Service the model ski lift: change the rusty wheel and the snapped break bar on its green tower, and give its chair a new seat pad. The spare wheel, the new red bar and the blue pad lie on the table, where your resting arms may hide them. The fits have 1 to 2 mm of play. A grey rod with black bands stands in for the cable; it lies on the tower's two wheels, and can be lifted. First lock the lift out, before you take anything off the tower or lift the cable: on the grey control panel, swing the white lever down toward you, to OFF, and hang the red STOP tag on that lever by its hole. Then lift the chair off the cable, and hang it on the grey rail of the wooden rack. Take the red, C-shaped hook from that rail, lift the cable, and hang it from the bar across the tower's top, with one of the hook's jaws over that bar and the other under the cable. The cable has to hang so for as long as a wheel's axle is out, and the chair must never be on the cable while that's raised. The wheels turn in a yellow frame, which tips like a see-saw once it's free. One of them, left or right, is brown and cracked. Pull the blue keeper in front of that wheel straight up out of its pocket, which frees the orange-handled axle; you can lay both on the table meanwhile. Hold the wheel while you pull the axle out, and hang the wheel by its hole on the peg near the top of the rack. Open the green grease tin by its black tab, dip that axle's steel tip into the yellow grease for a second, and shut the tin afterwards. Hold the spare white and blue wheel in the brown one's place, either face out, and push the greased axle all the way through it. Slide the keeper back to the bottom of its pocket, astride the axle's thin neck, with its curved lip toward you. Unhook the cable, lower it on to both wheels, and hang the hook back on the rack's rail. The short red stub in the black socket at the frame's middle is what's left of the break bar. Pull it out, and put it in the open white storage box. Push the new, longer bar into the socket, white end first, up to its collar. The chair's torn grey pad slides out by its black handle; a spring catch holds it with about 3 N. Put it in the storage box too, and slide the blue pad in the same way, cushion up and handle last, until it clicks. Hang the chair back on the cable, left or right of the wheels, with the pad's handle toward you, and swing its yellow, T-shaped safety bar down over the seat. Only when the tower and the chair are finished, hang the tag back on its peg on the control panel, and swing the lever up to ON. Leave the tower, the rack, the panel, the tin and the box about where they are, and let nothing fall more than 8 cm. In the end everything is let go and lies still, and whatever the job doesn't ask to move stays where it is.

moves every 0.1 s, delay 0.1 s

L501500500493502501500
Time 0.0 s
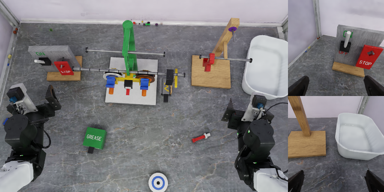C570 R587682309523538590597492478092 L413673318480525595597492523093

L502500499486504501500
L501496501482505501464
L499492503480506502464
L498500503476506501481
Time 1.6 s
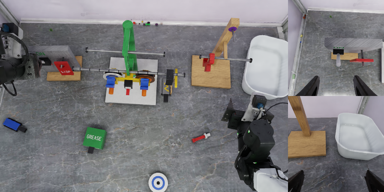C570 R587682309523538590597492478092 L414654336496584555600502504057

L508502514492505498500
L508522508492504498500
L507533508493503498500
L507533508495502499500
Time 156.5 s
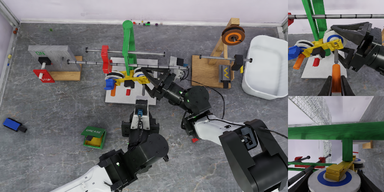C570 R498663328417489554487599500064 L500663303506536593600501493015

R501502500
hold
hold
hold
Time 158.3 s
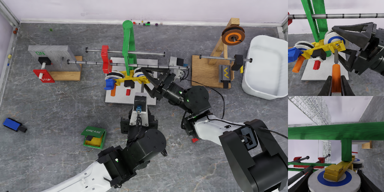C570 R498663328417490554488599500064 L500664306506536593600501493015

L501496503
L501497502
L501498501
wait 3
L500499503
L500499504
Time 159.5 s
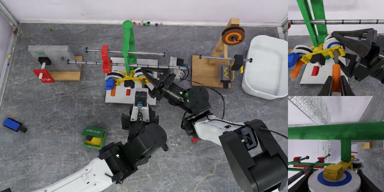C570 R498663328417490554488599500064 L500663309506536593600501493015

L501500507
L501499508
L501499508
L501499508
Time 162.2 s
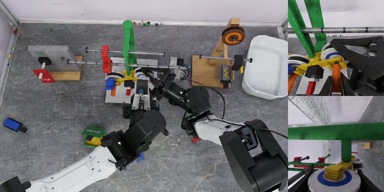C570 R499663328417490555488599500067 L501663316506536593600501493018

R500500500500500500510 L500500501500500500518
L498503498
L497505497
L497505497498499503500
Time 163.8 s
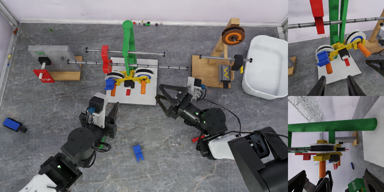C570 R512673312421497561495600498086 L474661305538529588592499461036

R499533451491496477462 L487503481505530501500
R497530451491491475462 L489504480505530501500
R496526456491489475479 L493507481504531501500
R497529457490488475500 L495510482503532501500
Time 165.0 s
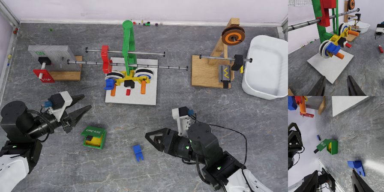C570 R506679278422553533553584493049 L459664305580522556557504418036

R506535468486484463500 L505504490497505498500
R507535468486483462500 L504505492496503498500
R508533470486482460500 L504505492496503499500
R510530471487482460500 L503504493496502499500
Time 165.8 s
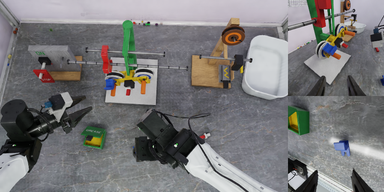C570 R499686269464593496593536511049 L460664304582521553553504416036

R513522492488481461500 L503503494496502499500
R510520497489482463500 L503503494496501499500
R506519503492486471500 L503504493496501499500
R503517506495489478500 L503504493496501499500
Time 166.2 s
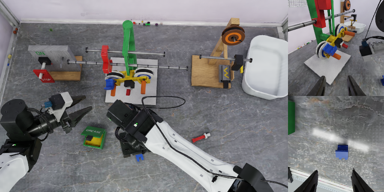C570 R493689273490599487596513526049 L460664304582521553553504415036

R512522498495493482500 L503505493496501499500
R518528492495496485500 L503505493496501499500
R521527487494498486500 L503505493496501499500
R519523488494499488500 L503504493496501499500
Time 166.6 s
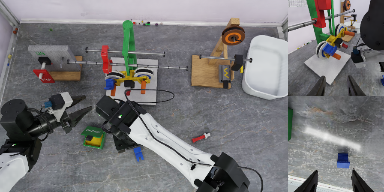C570 R493692274498599486595506530049 L460664304582521553553504415036

R514514491495499490500 L503504493496501499500
R513510491495499490500 L503504493496501499500
R513510491495499490500 L503504493497501499500
R512510491495499490500 L503504493497501499500
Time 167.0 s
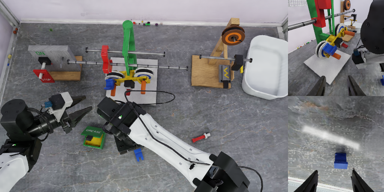C570 R494692274499599485595506530049 L460664304582522553553503415036

R512511492496499491500 L503503494497501499500
R512512492496499491500 L503503494497501499500
R512512492496499491500 L503503494497501499500
R512512492496500491500 L502503494497501499500
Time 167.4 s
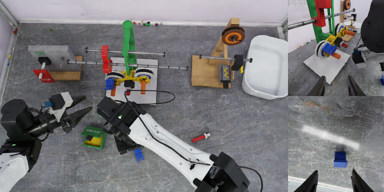C570 R494692274499599485595506531049 L460664304582522553553503415036

R512512492496500491500 L502503494
R512512492495500491500 L503502494
R512512492495500491500 L502502495
R511512492496500491500 L502502495
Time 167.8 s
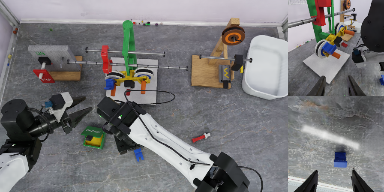C570 R494692274499599486595506531049 L460664304582522552553502415036

R511512492496500491500 L502502495
R512512492495500491500 L503502495
R512512492495500491500 L502502495
R511512492496500491500 L502502495
R512512492495500491500 L502502495
R512512492495500491500 L502502495
R512512492496500491500 L502502495
R512512492496500491500 L502502495
R511512492496500491500 L502502496
R512512492495500491500 L501501498
R512512492495500491500
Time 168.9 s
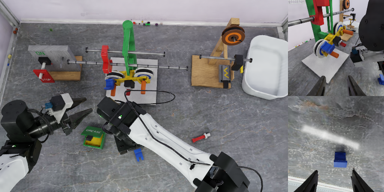C570 R494692274499599486595506531049 L460665303583523552553501415036

R511512492495500491500
R511512492495500491500
R511512492495500491500
R511512492496500491500
R515525489495499488500
R519537487494499487500
R516541489495499489500
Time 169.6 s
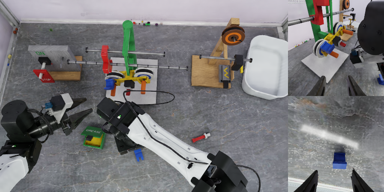C570 R495695273502599484595503531049 L460665303583523552553501415036

R511542493497499492500
R508536495498499494500
R509531495499499495500
R510524494498499495500
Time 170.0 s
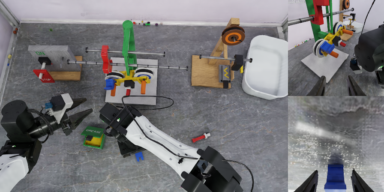C570 R496703272505598482595501531049 L460665303583523552553501415036

R509518494498499494500
R506509496498500496500
R503503497499500498500
R503503497
R503503497
R503503497
R503503497
R503503497
R503503497
R503503497
R503503497
R503503497
R503503498
R503503498
R504503498
R504503499
R504503499
R504503499
R504503499
R504503499
R504503498
R504503498
R504503499
R504503499
R504503498
R504503498
R504503498
R504503498
R504503499499501499468
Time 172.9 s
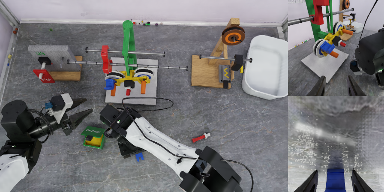C570 R496704271506598482595500532049 L460665303583523552553501415036

R503503499499501499468
R503503499499500499482
R501503500499500500494
R501503500500500500494
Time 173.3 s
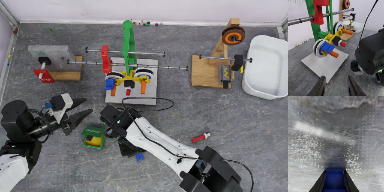C570 R497704271506598482595500532024 L460665303583523552553501415036

R501503500500500500494
R500484506504499501504
R498465513509498503500
R497451521519494505500
R494438529528490508500
R490424534536488512500
R489421536541487513500
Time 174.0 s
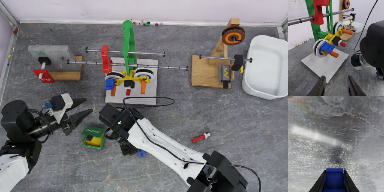C570 R498694276506600499593494538024 L460665303583523552553501415036

R489424539543489512500
R489427541544490511500
R489427543545493510500
R489425543547496511500
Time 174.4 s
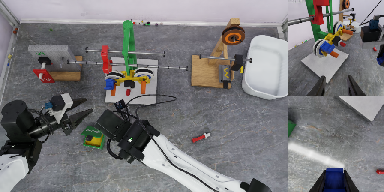C570 R497677284499594535588484545024 L460665303583523552553501415036

R490422542548499511500
R491418542548501513500
R492416541548505513500
R494415541549508514500
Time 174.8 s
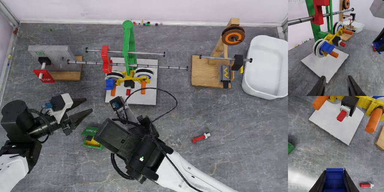C570 R497664292496574567587469539024 L460665303583523552553501415036

R495419539548512515500
R498423537546515515500
R499433537542518514500
R501441536538519514500
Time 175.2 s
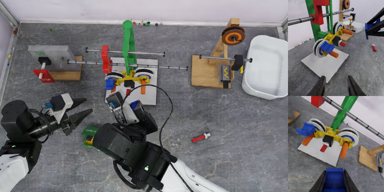C570 R497652302500544590590460519024 L460665303583523552553501415036

R500450537531518514500
R500460538524515513500
R499465537517510513500
R499464537513506513500
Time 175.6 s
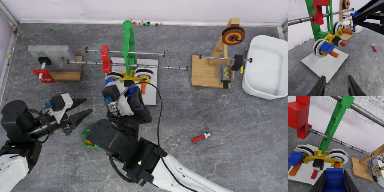C570 R495649312510525596591459501024 L460665303583523552553501415036

R498463534511504514500
R498467531511503514500
R499484521508501510500
R501500512506500507500
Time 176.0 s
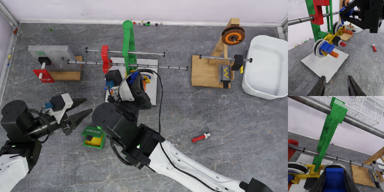C570 R497647320514520597593463495024 L460665303583523552553501415036

R501502506504500505500
R500502504504500504500
R499493505504500506500
R499486505505500507500
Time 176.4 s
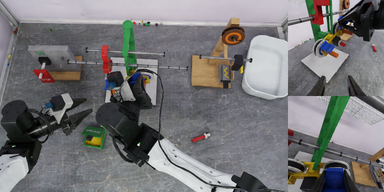C570 R497653320514521597592460496024 L460665303583523552553501415036

R499484505505500507500
R499483504505500507500
R499484504505500507500
R499484504505500507500
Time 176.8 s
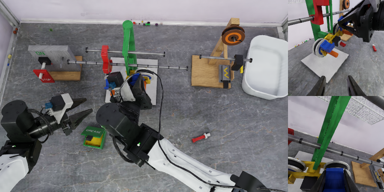C570 R497652320514521597592460496024 L460665303583523552553501415036

R499484504505500507500
R499484504505500507500
R499484504505500507500
R499484504505500507500
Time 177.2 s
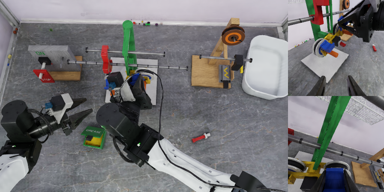C570 R497652320514521597592461496024 L460665303583523552553501415036

R499484504505500507500
R499484504504500507500
R499485504504500507500
R500484504504500507500
R499484504504500507500
R499484504504500507500
R500484504504500507500
R500484504504500507500
R500484504504500507500
R500485504504500507490
R500484504504500507490
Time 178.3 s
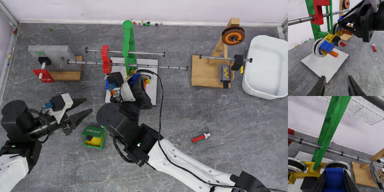C570 R497652321513520597592461496024 L460665303583523552553501415036

R500485504504501506504
R500485504504501506500
R500485504504501506500
R500485504504501506500
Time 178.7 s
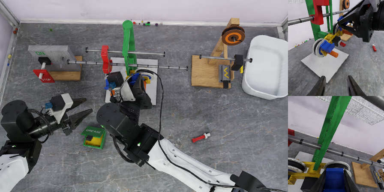C570 R497652321513521597592461496024 L460665303583523551553501415036

R495484502505502508500
R491484500506503509500
R494472502506503510500
R499460504507504511500
R505467503506503510490
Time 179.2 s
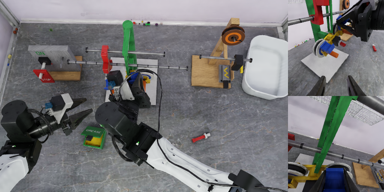C570 R496650322514519597593465494024 L460665303583523551553501415036

R510478501506503508490
R510484499505502506504
R508482498504502506500
R504483500503501504500
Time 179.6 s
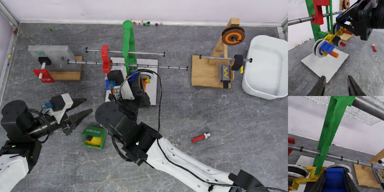C570 R496651321514519597593465493024 L460665303583523551553501415036

R501489500501500501490
R501489500
R501488500502500501504
R501487501
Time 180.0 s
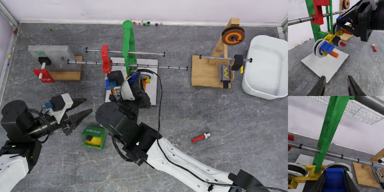C570 R496652321514519597593464494024 L460665303583523551553501415036

R501486501502500502500
R501487501502500503490
R501486501502500503490
R501487501502500503504
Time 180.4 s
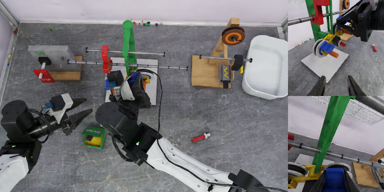C570 R496652321514519597593464494024 L460665303583523551553501415036

R501486501502500503500
R501486501502500503490
R501486501502500503490
R501486501503500503490
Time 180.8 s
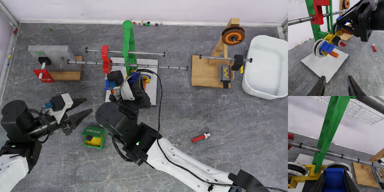C570 R496652321514519597593463494024 L460665303583523551553501415036

R501486501503500503504
R501486501503500503500
R501486501503500504490
R501486501503500504490
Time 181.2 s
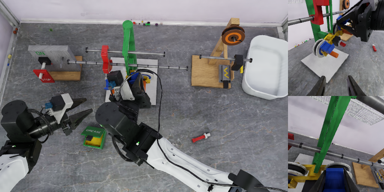C570 R496652321514519597593463494024 L460665303583523551553501415036

R501486501503500504490
R501486501503500504504
R501486501503500504500
R501487501502500504490
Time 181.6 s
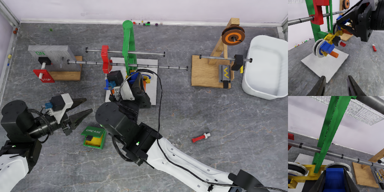C570 R496652321514519597593463494024 L460665303583523551553501415036

R501487500502500503490
R501488500502500503490
R501488500502500503504
R500488499502500503500
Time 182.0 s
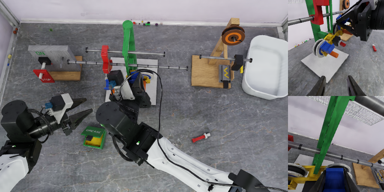C570 R497651322514519597593464494024 L460665303583523551553501415036

R500488499502500503490
R500489499502500502490
R502491499502500502490
R504493500502500503504
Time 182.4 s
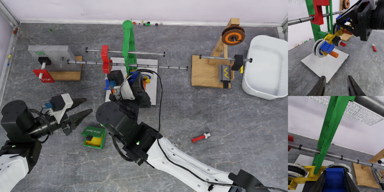C570 R496651322514519597593464494024 L460665303583523551553501415036

R505496499
R506498499501500502490
R505495499
R503493499
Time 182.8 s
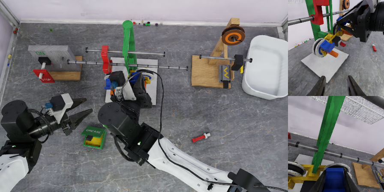C570 R497653322514519597593464494024 L460665303583523551553501415036

R503492499502500502504
R502492499
R503492499501500502490
R503492499
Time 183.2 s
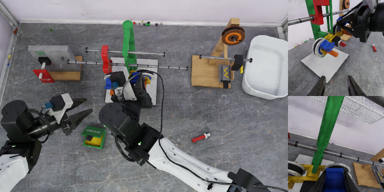C570 R497653322514518597593465493024 L460665303583523551553501415036

R503492499
R503492499501500501504
R503493499
R503493499501500501490
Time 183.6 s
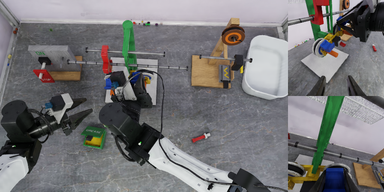C570 R497653322514518597593465494024 L460665303583523551553501415036

R502493499
R503493499
R503493499501500501504
R503493499
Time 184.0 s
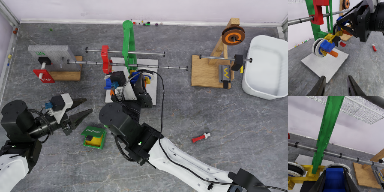C570 R497653322513518597593465494024 L460665303583523551553501415036

R503493499501500501490
R503493499
R503493499
R502493499501500502504
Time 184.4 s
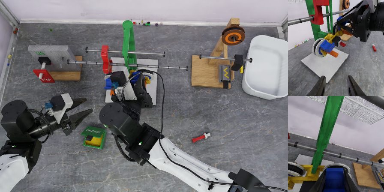C570 R498652322514518597593465494024 L460665303583523551553501415036

R501495499
R500497499500500501490
hold
hold
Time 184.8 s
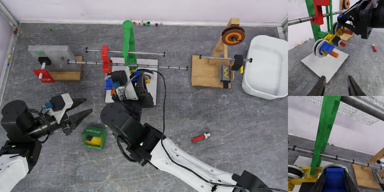C570 R498651322513517598594466493024 L460665303583523551553501415036

R499501499500500500504
R499503498500500502500
R498505496500500504490
R498506494500499506490
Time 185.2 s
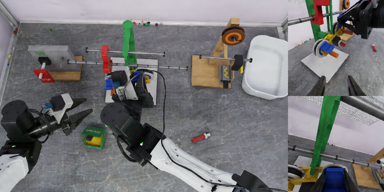C570 R498651321513518598594466493024 L460665303583523551553501415036

R500506495501500507490
R502505498501500508504
R503504500501500509500
R502504500501500508490
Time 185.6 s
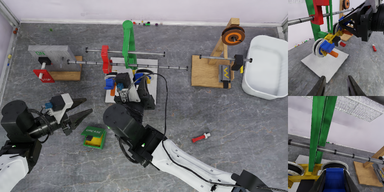C570 R500654321513518598595471493024 L460665303583523551553501415036

R502504499501500511490
R503505499501500514490
R502504499501499513504
R502505499501499515500
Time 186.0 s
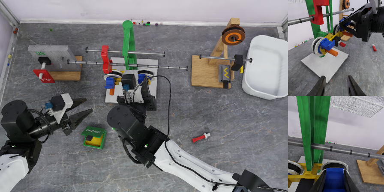C570 R501655321511518598598480492024 L460665303583523551553501415036

R502505499501499517490
R501504499501500515490
R501505499500500516490
R501506499501499518504
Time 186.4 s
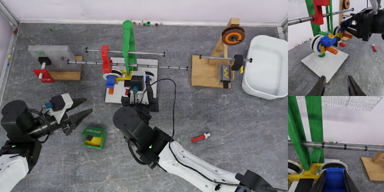C570 R502657321509518598599492492024 L460665303583523551553501415036

R501506499500499516500
R501507499500499516490
R500507499501499517490
R500506498501499515490
